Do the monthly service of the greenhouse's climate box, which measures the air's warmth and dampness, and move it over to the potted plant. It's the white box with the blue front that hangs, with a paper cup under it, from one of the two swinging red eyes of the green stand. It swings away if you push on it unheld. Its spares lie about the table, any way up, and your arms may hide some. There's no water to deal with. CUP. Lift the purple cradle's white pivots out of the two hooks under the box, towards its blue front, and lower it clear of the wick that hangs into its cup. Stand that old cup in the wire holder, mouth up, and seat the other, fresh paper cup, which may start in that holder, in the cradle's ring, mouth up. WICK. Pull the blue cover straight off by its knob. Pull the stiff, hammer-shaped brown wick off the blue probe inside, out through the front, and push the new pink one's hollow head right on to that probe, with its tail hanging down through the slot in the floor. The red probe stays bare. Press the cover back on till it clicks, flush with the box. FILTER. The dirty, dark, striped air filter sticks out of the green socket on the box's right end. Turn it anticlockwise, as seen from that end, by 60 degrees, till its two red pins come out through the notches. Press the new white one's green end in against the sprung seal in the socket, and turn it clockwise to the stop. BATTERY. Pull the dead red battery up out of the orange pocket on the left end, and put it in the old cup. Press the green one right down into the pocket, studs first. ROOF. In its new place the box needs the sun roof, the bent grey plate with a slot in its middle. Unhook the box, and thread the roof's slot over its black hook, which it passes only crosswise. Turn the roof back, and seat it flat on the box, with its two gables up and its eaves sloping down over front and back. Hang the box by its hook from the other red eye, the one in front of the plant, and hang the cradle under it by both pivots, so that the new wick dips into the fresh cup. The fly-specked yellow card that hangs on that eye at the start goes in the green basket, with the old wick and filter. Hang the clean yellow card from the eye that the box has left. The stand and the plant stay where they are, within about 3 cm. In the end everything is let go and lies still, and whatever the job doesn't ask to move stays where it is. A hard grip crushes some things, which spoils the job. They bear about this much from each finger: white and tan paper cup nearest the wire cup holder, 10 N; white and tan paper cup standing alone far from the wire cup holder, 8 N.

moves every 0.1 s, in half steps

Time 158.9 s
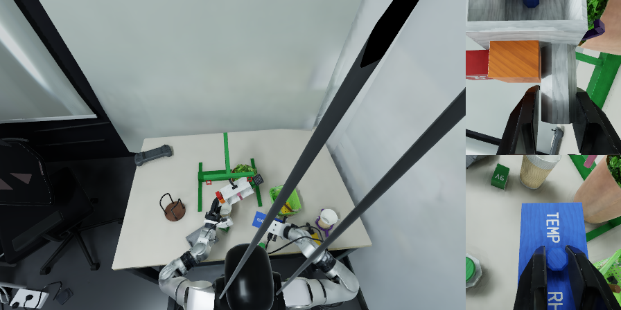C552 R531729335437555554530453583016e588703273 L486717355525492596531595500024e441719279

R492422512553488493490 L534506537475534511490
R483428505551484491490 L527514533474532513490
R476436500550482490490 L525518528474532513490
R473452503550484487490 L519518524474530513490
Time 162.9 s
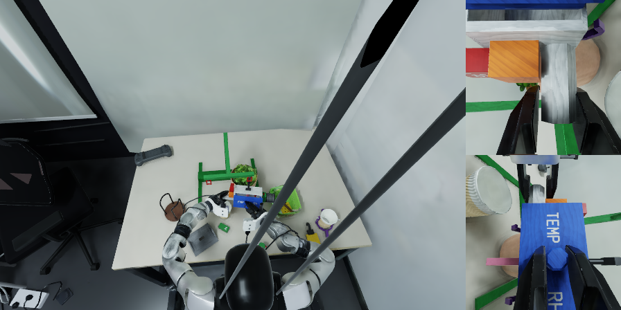C552 R508715349436527572500407536016e577709293 L495725363567533567497591458024e444706295

R496504498
hold
hold
hold
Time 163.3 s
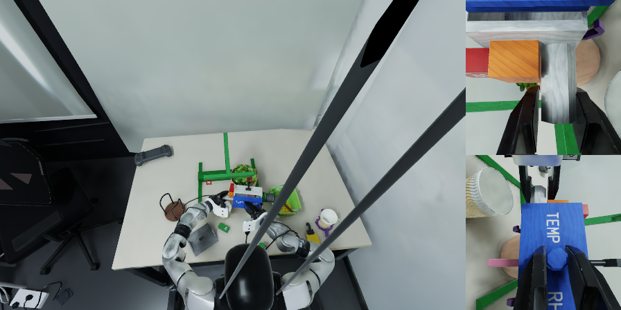C552 R508715349435528571500407536016e576709293 L495725363567533567497591458024e444706295

hold
R497498500497502503490
R496496501497502506490
R497496500
R497498497
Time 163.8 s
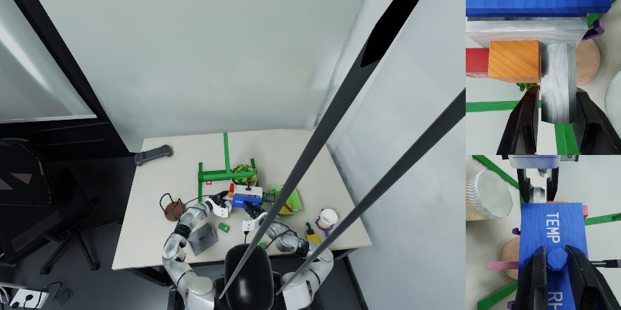C552 R507715349436527571502407537016e576710293 L495725363567533567497591458024e444706295

hold
hold
hold
hold
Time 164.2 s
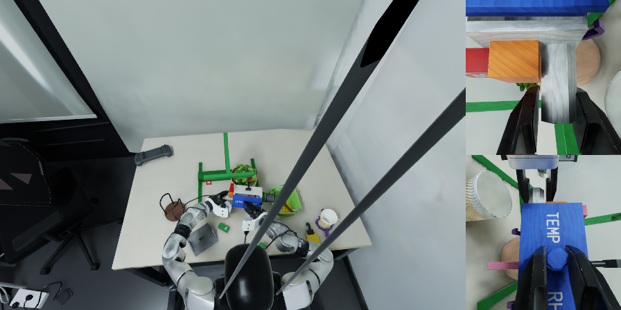C552 R507715349435527571502407537016e576710294 L495725363567533567497591458024e444706295

hold
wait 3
R500502506497502500490
R499502511
R501502513496502501490
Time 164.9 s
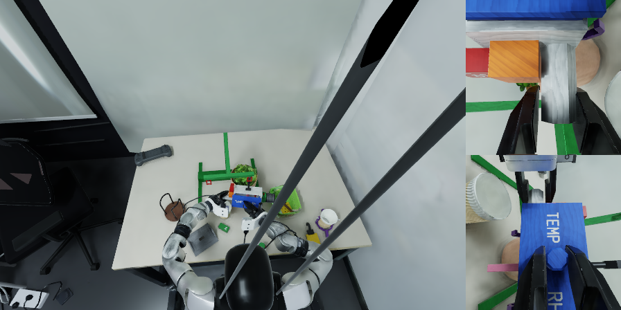C552 R507715350435527571503408538016e575710294 L495725363567533567497591458024e444706295

R505506514
R503506516
R505506517
R506508519 L506500497
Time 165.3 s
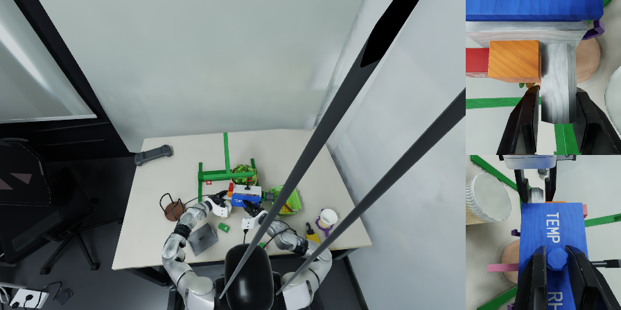C552 R506715351434527570503408539016e575710294 L494726363565534568497591458024e444706294

R509508522 L507498496
R508506517 L509498495
R510508520 L509498495
R511510525500506497490 L510498493
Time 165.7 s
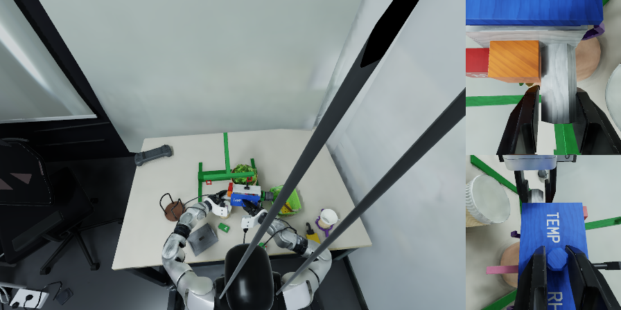C552 R505716352432526569503408538016e574710295 L493726364564534569497591458024e444706294

R514510525499506496490 L512498495
R516512526499508496490 L515498492501506499490
R518514529499508496490 L516498491500508497490
R520514528499510496490 L518496490501508499490
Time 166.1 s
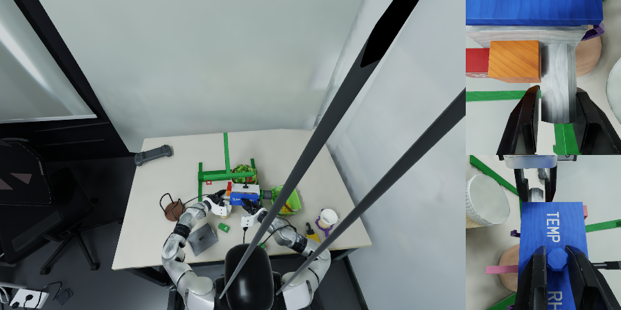C552 R504716353431526567502408538016e574710295 L492726365563535570498590457024e444706294

R521514529499510496490 L520496487502510496490
R524516532499512496490 L523494487503510497490
R524516532499512496490 L523494487502510496490
R521512524499510496490 L525494486502510496490
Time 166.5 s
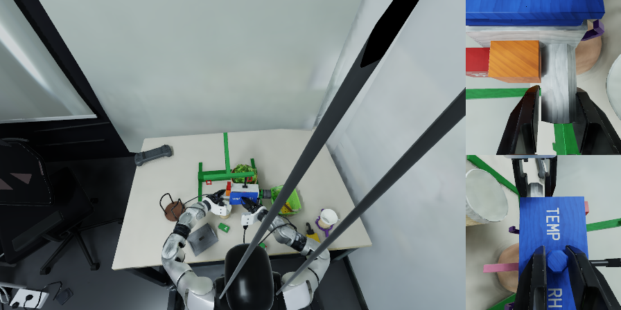C552 R505717355431526567502407538016e573710296 L491726365562535570498590457024e444706294

R522510521499510496490 L526494484502512496490
R520510519497510497490 L528494486502512496490
R522510518497512497490 L528494486502512496490
R522510518499512496490 L528492486502512496490
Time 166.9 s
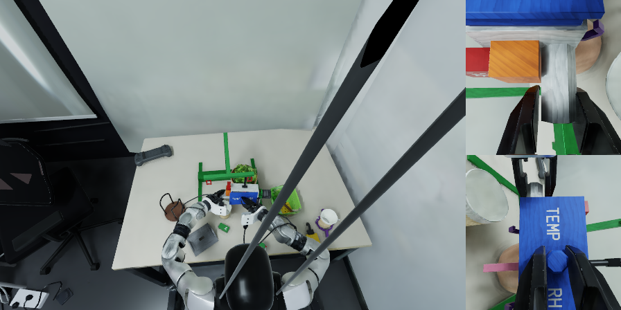C552 R505717355431526567502408538016e573710296 L491726365562535571498590457024e444706294

R522508518499512496490 L528492486502512496490
R522508518499512496490 L528492486502512496490
R522508518499512496490 L528492486502512496490
R519504509499510496490 L528492486502512496490
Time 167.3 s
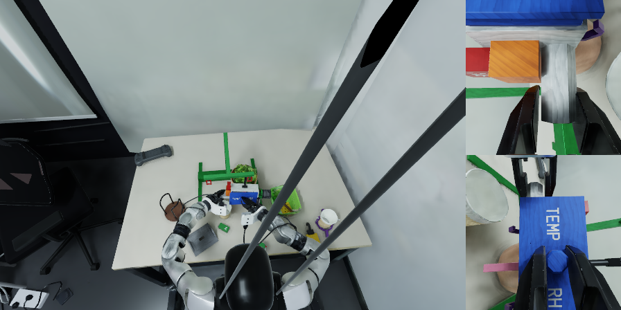C552 R505717355431526567502408538016e573710296 L491726365562535571498590457024e444706294

R520500501499510496490 L528494486502512496490
R517496492499510496490 L528492486502512496490
R516496488499510496490 L525494489503510497490
R512492484500508497490 L520494490503508497490
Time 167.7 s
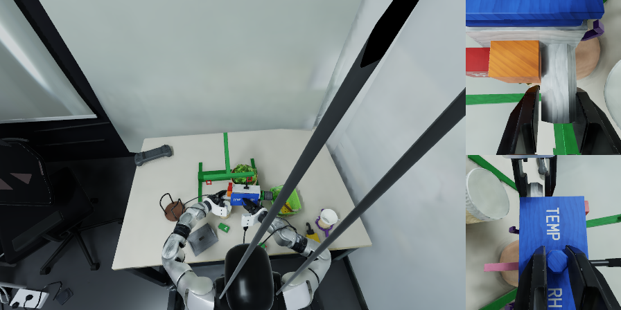C552 R506716353434527570503408539016e574710295 L493726364565534568497591458024e444706294

R508490482 L516496494501506499490
R505492482 L507498496
R502492482
R504494486 L496502504
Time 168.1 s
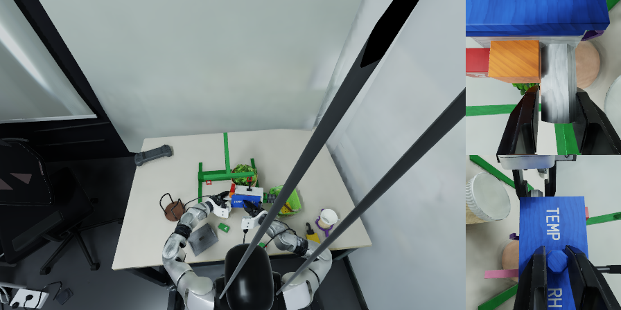C552 R507715350435527571504408539016e575710294 L496725362568532565496591459024e445706295

R504494486 L491504505
R504494486 L490504507
R504494486 L491502505
R502494490 L494502503
